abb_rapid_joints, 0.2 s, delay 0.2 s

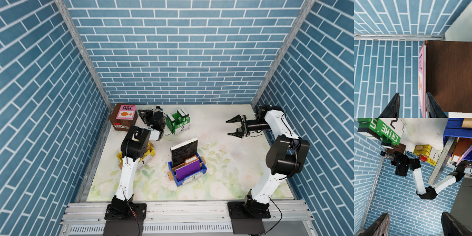R joints -12 108 93 -92 -69 52, 341 -224 255, 12 93 -35, -94 0 -34, 64. L joints -19 135 80 58 -74 92, 540 291 154, 57 82 2, 4 0 -100, 35. Camera -130 60 895, 65 -1 -76, -1 -100 1
T_ROB_R: MoveAbsJ [-12.4,107.6,93.3,-91.6,-69.0,52.4], vmax, fine, tool0;
T_ROB_R: g_MoveTo 63.9;
T_ROB_L: MoveAbsJ [-19.1,135.1,80.0,58.4,-74.1,91.5], vmax, fine, tool0;
T_ROB_L: g_MoveTo 35.0;

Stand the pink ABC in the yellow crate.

T_ROB_R: g_MoveTo 64.1;
T_ROB_L: MoveAbsJ [-18.7,136.7,79.2,57.0,-75.3,89.8], vmax, fine, tool0;
T_ROB_L: g_MoveTo 34.3;
